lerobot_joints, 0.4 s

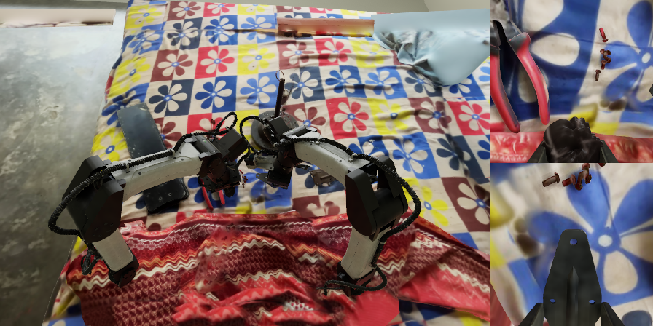R joints 32 106 78 -54 -4 -46, 307 -106 65, 8 12 -99, 98 -21 5, 46. L joints -46 99 74 -50 -2 -63, 263 46 98, 21 -17 -96, 26 -94 22, 38. Camera -145 -6 864, 54 0 -84, 4 -100 2
{"right_j1.pos": 31.7, "right_j2.pos": 105.8, "right_j3.pos": 77.7, "right_j4.pos": -54.1, "right_j5.pos": -3.8, "right_j6.pos": -45.9, "right_grip.pos": 48, "left_j1.pos": -46.4, "left_j2.pos": 98.8, "left_j3.pos": 73.9, "left_j4.pos": -49.6, "left_j5.pos": -2.4, "left_j6.pos": -62.5, "left_grip.pos": 41}

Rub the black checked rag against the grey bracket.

{"right_j1.pos": 32.1, "right_j2.pos": 109.1, "right_j3.pos": 75.0, "right_j4.pos": -53.6, "right_j5.pos": -2.5, "right_j6.pos": -45.2, "right_grip.pos": 0, "left_j1.pos": -46.7, "left_j2.pos": 101.4, "left_j3.pos": 75.7, "left_j4.pos": -52.4, "left_j5.pos": -2.3, "left_j6.pos": -62.3, "left_grip.pos": 0}
